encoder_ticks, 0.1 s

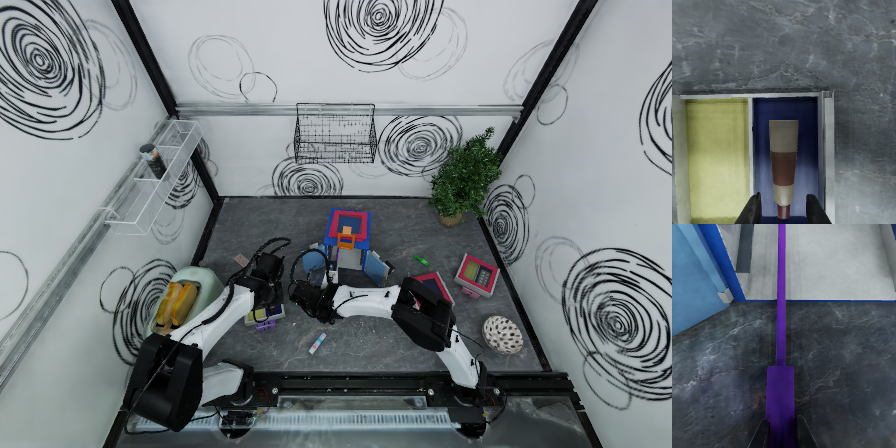R joints 64 127 86 -34 41 67, 298 64 30, 70 -9 -71, -15 -99 -2, 16. L joints -18 72 40 -40 -10 -30, 254 262 63, 32 10 -94, 26 -97 -1, 25. Camera -126 52 888, 64 0 -77, 0 -100 1
2779,3488,3030,1661,2517,2811,16,1846,2862,2499,1590,1935,1712,25

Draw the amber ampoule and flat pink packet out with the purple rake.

2828,3449,2982,1619,2502,2875,0,1846,2862,2499,1590,1935,1712,24
